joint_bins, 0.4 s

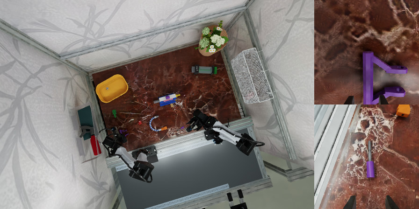R joints 37 70 27 -28 -35 -63, 119 -94 58, -13 63 -77, 97 26 5, 34. L joints 45 77 37 -40 10 36, 184 449 47, 25 1 -97, 15 -99 3, 27. Camera 285 116 1378, 5 -1 -100, -27 -96 0

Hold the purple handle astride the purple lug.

128 128 128 128 128 128 95 126 136 125 139 128 127 76
